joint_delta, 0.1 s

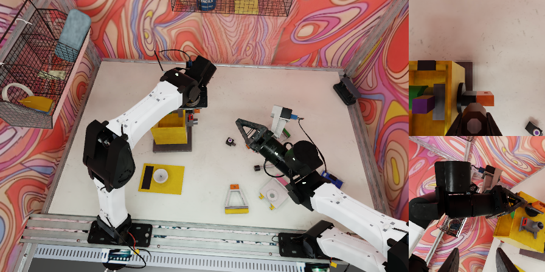R joints 36 64 26 44 -14 66, 275 -52 270, 64 76 9, 38 -21 -90, 36. L joints -32 111 102 -55 -18 -33, 425 102 166, 51 5 -86, 9 -100 0, 23. Camera -87 24 853, 48 3 -88, 6 -100 0

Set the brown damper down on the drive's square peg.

R500500500500500500499 L499499491511500499477
